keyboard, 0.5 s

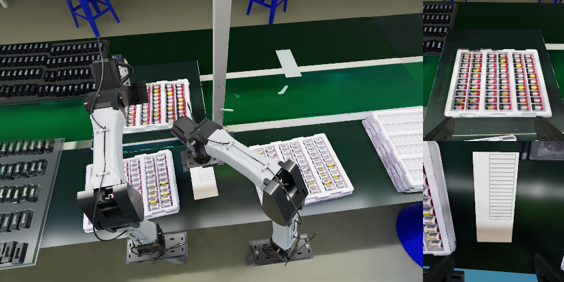R -36 746 344, -4 99 13, 98 1 20, 86. L -273 585 536, -8 66 75, 99 -1 12, 87. Camera 897, 0 86 51, 100 0 0

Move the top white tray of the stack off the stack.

R> a49 f28 s2 k3 q1 x1 L> a1 w30 i3 x1
